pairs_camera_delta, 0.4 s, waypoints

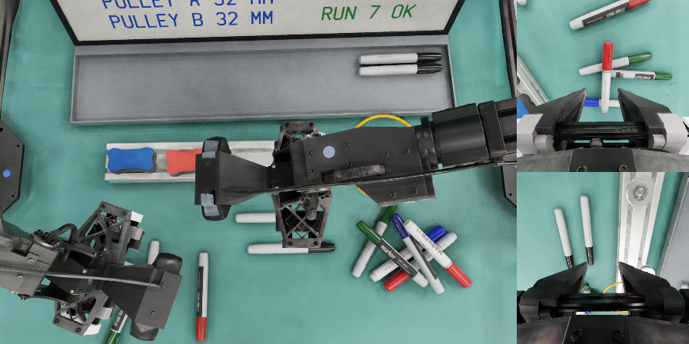R 53 28 591, 2 16 99, -1 -99 16, 46. L -184 131 591, 12 23 97, -32 93 -18, 45. Camera 681, -1 -20 -98

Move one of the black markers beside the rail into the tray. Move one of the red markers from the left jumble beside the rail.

R: position x=-21 y=+34 z=+29 rotation rx=-1.9 ry=+0.3 rz=-0.1 grip=+1 | L: position x=-21 y=+1 z=+5 rotation rx=-0.3 ry=+1.3 rz=+1.0 grip=+1
